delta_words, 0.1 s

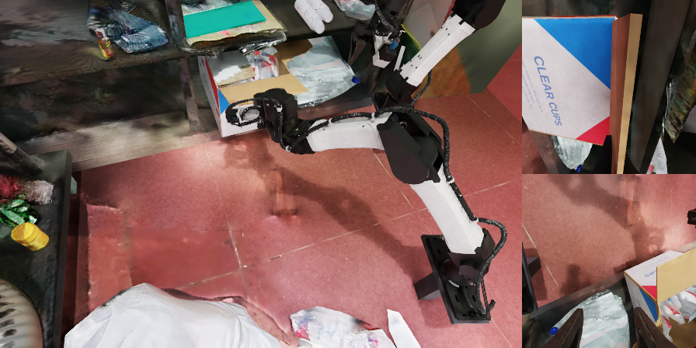R 292 477 728, -25 96 -15, -97 -25 -3, 47. L 24 580 695, -29 19 94, -8 -98 18, 3. Camera 858, 4 81 58, 100 -5 0

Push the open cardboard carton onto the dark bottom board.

R right 0 close 1 L left 6 down 5 away 25 ccw 2 close 3
